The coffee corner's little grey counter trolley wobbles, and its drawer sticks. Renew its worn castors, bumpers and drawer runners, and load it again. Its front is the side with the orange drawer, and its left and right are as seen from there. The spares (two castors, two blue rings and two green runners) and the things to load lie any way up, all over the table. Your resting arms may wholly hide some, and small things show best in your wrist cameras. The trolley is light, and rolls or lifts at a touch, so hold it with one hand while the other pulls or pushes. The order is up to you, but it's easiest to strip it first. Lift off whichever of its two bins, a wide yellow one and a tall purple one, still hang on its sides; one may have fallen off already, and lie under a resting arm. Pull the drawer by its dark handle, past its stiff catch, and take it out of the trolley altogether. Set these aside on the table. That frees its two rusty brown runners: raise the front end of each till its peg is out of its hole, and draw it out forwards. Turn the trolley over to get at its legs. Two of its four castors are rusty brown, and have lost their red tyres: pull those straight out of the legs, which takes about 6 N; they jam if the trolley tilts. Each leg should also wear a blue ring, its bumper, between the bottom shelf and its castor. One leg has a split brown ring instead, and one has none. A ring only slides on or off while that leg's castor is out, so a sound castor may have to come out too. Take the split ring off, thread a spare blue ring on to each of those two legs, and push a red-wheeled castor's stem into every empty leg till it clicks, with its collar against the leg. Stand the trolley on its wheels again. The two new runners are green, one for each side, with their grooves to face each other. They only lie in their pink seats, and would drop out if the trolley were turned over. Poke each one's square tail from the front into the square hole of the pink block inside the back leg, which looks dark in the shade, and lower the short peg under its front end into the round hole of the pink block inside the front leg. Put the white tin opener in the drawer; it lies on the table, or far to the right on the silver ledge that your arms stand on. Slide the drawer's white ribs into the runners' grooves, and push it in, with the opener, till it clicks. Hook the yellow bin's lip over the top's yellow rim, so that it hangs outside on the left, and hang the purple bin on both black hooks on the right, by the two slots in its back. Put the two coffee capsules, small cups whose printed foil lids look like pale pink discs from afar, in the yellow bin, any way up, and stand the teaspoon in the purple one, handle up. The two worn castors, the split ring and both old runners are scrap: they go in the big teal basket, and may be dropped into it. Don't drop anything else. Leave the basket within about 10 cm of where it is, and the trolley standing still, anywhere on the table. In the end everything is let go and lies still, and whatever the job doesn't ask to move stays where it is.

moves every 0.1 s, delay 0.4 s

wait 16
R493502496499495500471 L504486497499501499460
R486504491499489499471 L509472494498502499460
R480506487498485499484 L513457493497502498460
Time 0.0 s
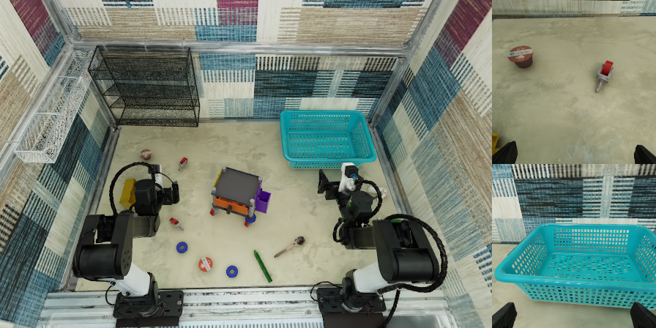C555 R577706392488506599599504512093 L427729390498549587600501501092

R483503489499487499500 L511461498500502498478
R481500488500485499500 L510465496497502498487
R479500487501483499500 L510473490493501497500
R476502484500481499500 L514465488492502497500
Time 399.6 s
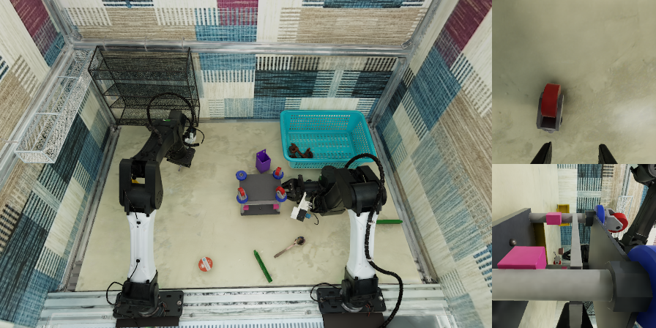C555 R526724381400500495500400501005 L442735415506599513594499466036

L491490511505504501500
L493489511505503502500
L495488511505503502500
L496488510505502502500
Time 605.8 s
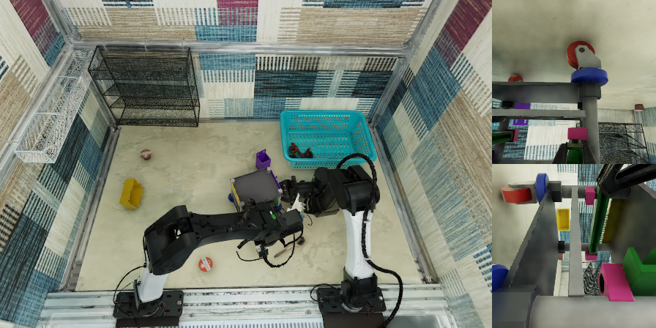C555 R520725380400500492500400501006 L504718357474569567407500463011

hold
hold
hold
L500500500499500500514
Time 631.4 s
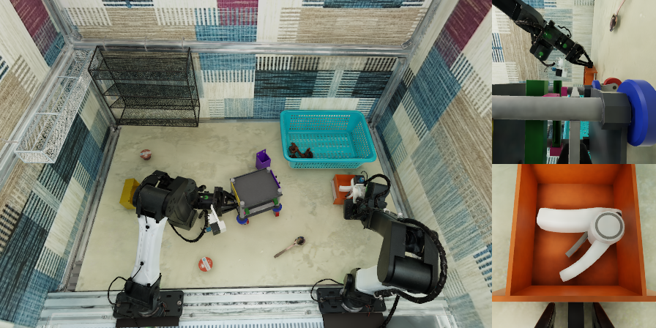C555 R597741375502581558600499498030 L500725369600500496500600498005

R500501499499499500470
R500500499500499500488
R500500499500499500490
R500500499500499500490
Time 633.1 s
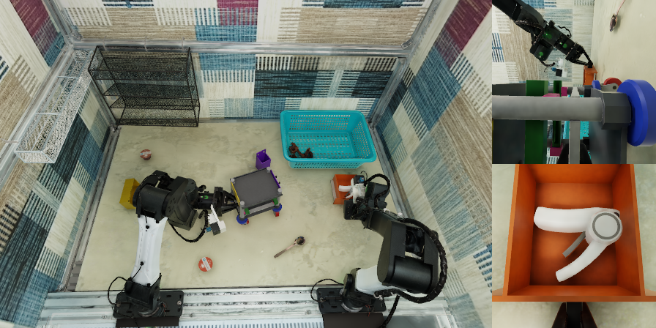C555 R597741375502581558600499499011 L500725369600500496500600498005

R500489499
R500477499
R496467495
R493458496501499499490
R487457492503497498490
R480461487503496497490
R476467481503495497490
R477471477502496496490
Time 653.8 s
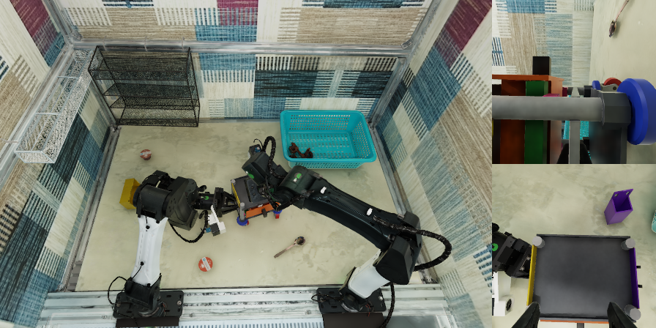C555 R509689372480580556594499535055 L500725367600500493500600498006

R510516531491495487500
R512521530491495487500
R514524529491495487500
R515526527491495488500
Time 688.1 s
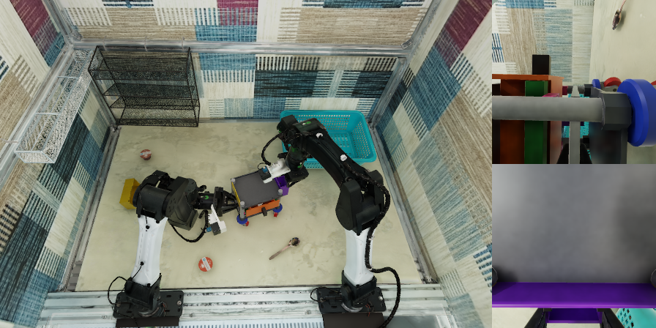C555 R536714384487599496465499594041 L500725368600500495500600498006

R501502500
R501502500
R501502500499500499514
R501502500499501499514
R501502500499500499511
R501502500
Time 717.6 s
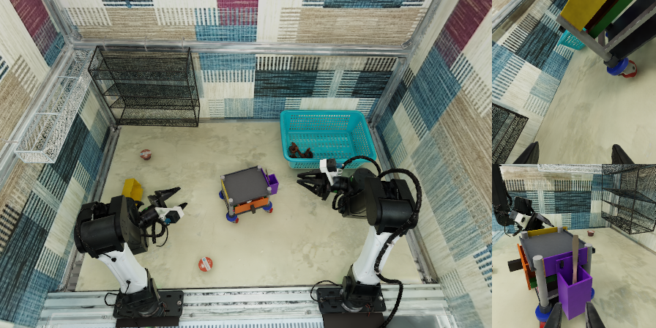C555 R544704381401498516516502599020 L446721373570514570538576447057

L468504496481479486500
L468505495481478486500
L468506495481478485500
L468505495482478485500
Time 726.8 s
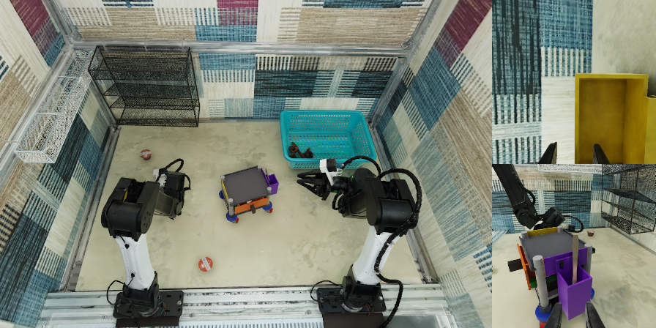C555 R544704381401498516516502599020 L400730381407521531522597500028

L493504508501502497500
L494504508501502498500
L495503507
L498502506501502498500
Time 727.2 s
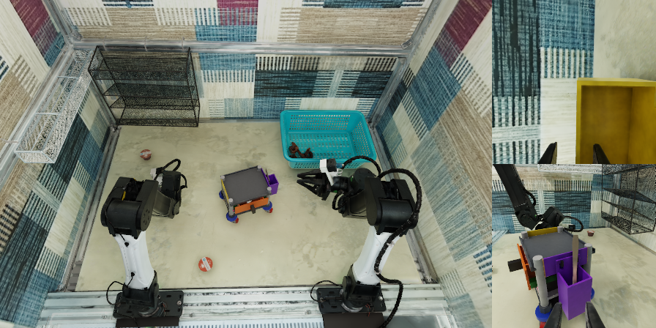C555 R544704381401498516516502599020 L397730382407521531523597501028

L498502505501502498500
L498502505500502498500
L498503505500502498500
L499502504
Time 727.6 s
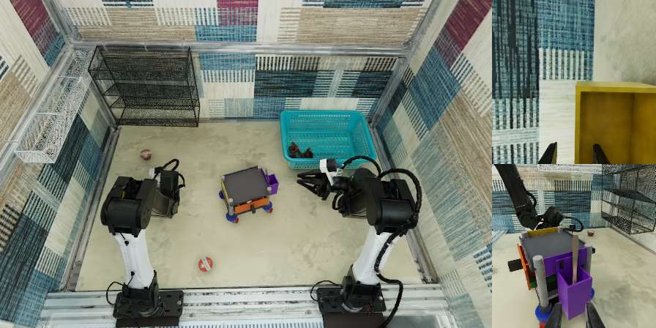C555 R544704381401498516516502599020 L396731382407521531523597501028

L500502503
L500501502
hold
hold
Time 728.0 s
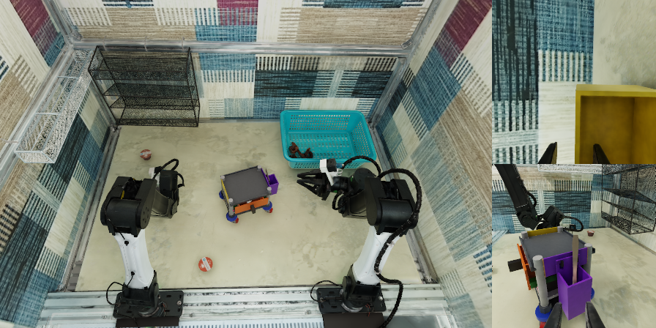C555 R544704381401498516516502599020 L396731383408522532524597500028

hold
hold
L500499500501500500492
L500499500501500500492
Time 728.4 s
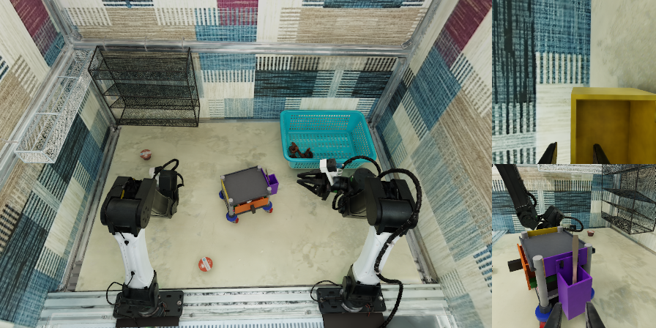C555 R544704381401498516516502599020 L396731383409523533524597500028

L500499500501500500485
L500500500500500500487
L500500499500500500490
L500500499500500500494
hold
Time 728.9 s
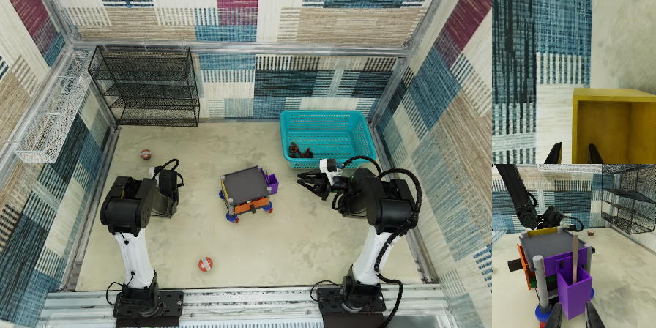C555 R544704381401498516516502599020 L396731384409523533525597501015

hold
hold
hold
hold
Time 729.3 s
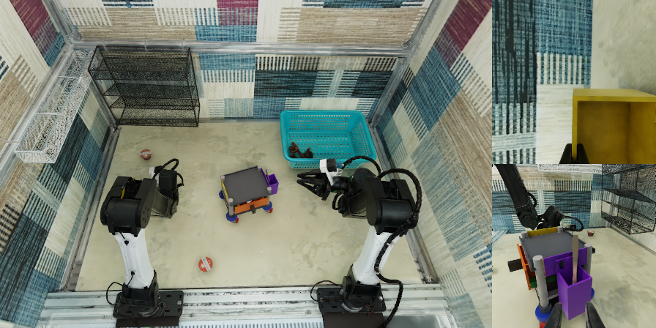C555 R544704381401498516516502599020 L396731384409523534525597501003

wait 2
L502488500
L504476500499500499499
L515471497500499492499
L526466496504498486499
L538472495506497480499
L543483487504496476499
L543492478501494474499
L541494472499492473499
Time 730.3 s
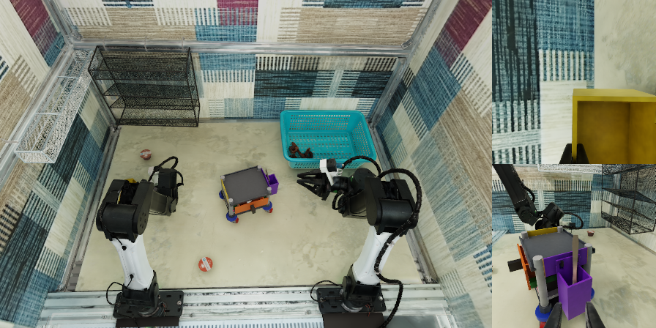C555 R544704381401498516516502599020 L398725383410527533529596501003

L541489471501492473499
L541485473502491473499
L542482474503491473499
L542481476503491473499
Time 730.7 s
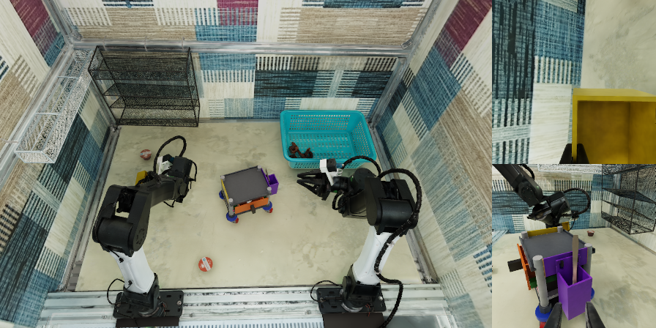C555 R544704381401498516516502599020 L413721383418546534551586506003

L543481477503492473499
L543481476503492473499
L544480478503493473499
L544480479503493473499
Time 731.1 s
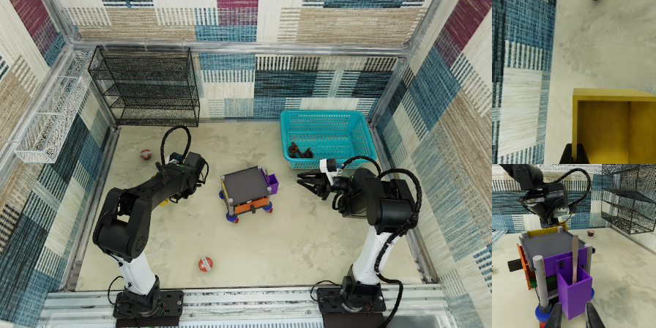C555 R544704381401498516516502599020 L426718379431565532571569513003

L544479480503493473499
L545478480503493473499
L543478481503493474499
L538479483502494477499
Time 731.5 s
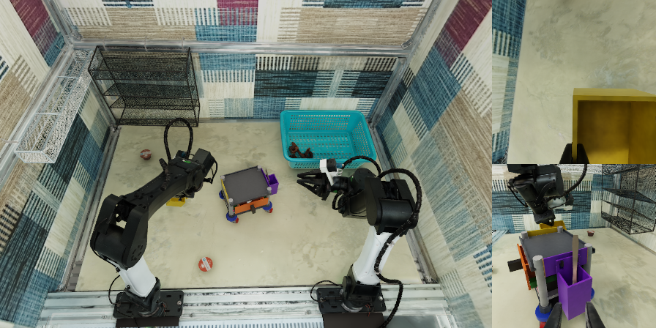C555 R544704381401498516516502599020 L440715375449580532586547519003

L531481485502494480499
L520484488501495486499
L517484489501496488499
L516483491502497489499
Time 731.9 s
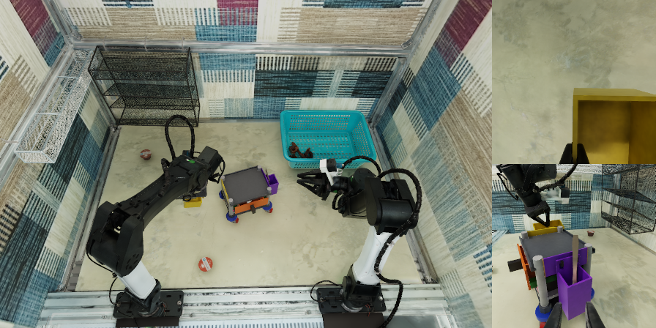C555 R544704381401498516516502599020 L453712371468589532594524524003

L516482492503498490499
L515481493503498491499
L513482494503498491499
L513482495503498492499
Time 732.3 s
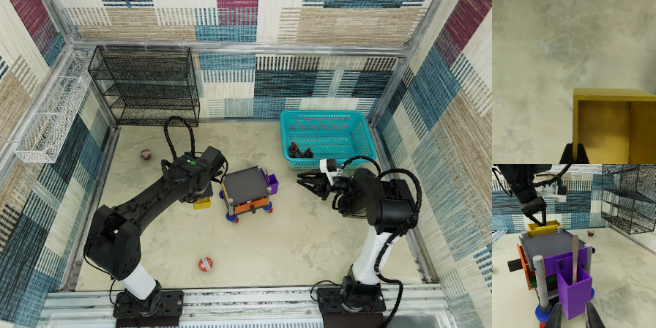C555 R544704381401498516516502599020 L459711369477592531595514528003

L513482495503498492499
L513481496504499492499
L510482497503499493499
L507482498503499494499
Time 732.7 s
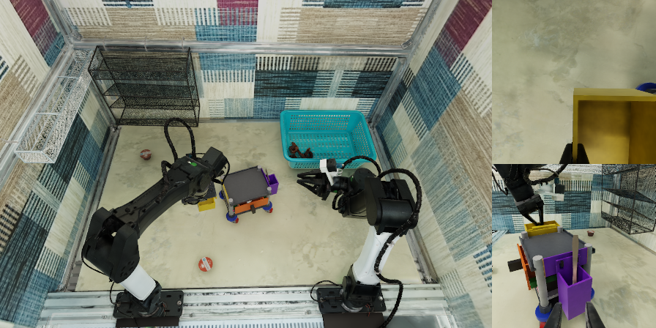C555 R544704381401498516516502599020 L462711367483594531595508530003

L505483499503499495499
L504484499503500496499
L504484499503500497499
L504483499504500497499
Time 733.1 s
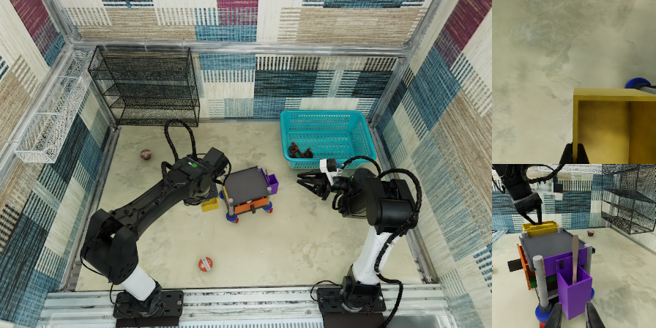C555 R544704381401498516516502599020 L464710366486594531595504531003

L503485499503500498499
L501491498
L499498498
L498503497
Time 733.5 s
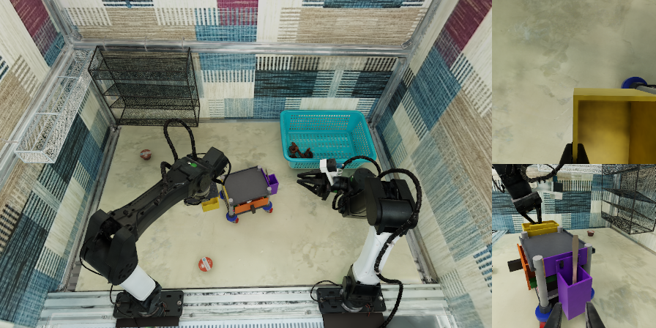C555 R544704381401498516516502599020 L465708367488594533595501531003

L498503498
L499503499
L500502500
L500502500
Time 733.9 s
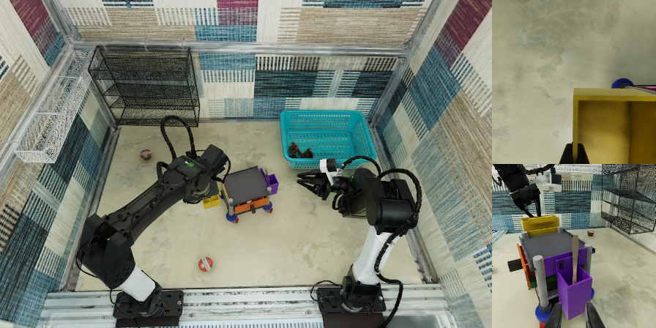C555 R544704381401498516516502599020 L466705367490593534595499531003

L500502500
L500502500
L500502500
L499502500
L499502500
L499502500
L499502500
L503503500
L507504500499499500499
L509504500
L510504501
L510501502499498499499
L510499503
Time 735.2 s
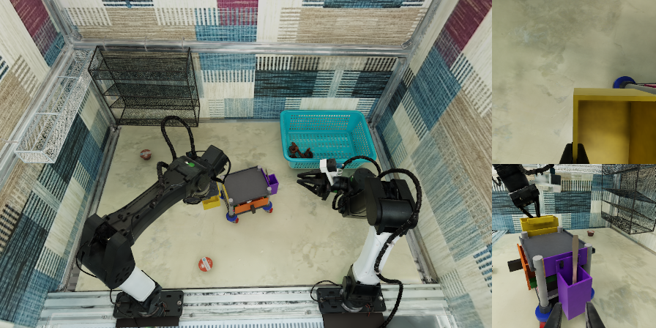C555 R544704381401498516516502599020 L466706366490594534595500531003

L509498503
L506499502
L503499501
L502498502
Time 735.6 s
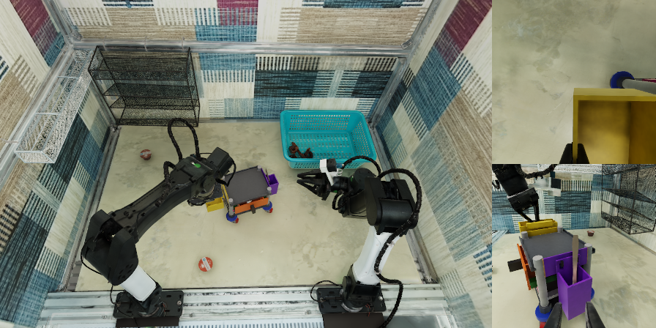C555 R544704381401498516516502599020 L469707366489594532595500531003

L501498502
L501498502
L501499501
hold
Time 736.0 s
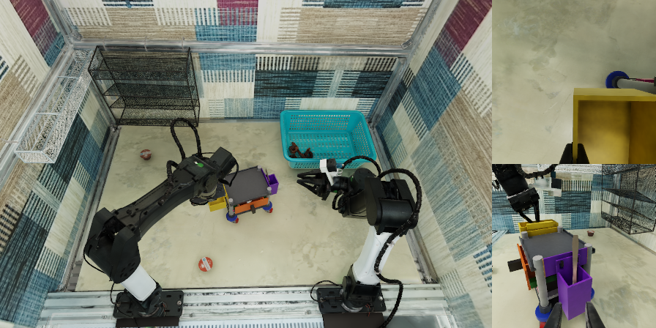C555 R544704381401498516516502599020 L470707366489594532595500532003

hold
hold
L503499502
L505499503
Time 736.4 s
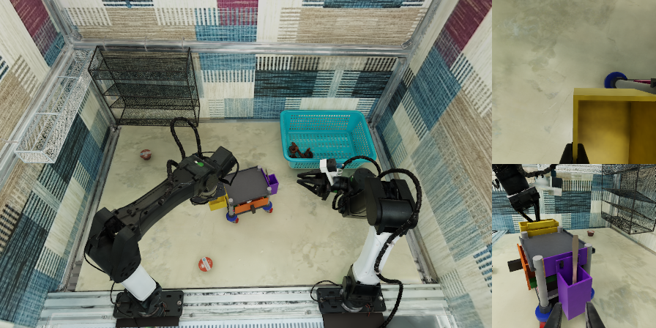C555 R544704381401498516516502599020 L470707366489594532595500532003

L506501503
L505503502
L503506501
L502507501
L500508501
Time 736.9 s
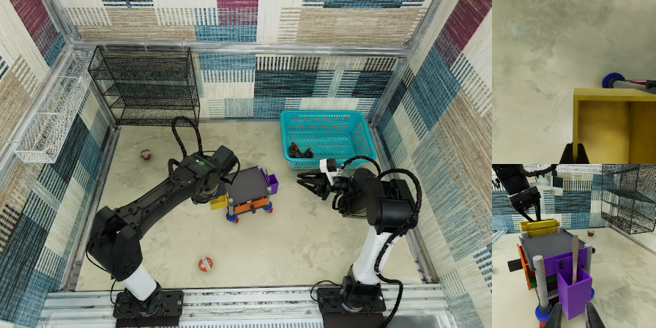C555 R544704381401498516516502599020 L472707367490594532595500532003

L499511502
L499511501
L499509500
L499507500
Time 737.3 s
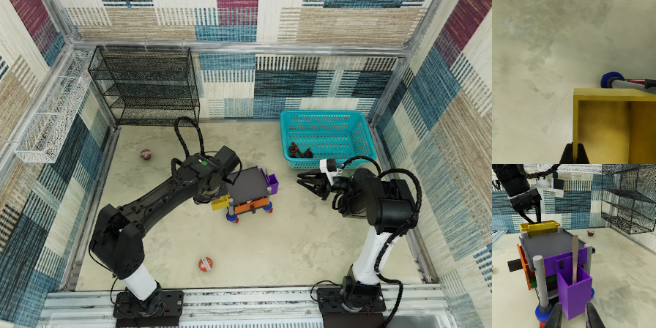C555 R544704381401498516516502599020 L472708367489594531595500532003

L498506500
L498506500
L498506500
L498505500
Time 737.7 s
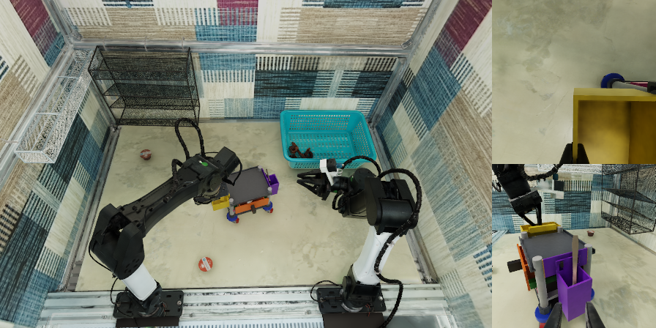C555 R544704381401498516516502599020 L472709367489594532595500532003

L499502500
hold
hold
hold
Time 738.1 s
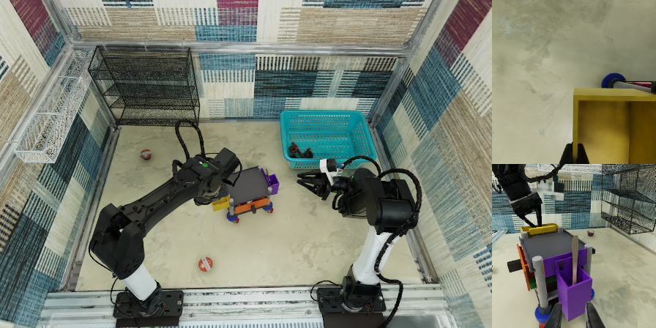C555 R544704381401498516516502599020 L472710367489594532595500532003

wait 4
L499500499500499501514
L499500499500499501514
L499500499500499500511
hold
hold
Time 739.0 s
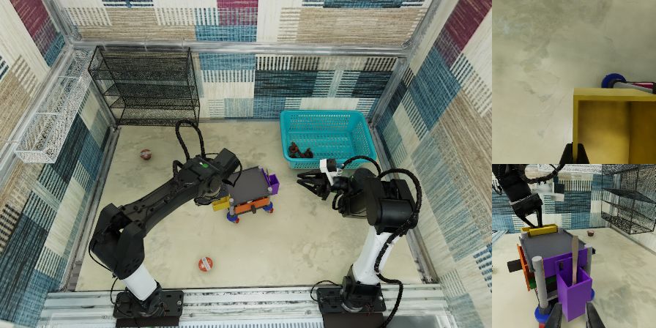C555 R544704381401498516516502599020 L472711367490594532595499532005

hold
L501488496
L502478492500500500500
L499468494501499500540
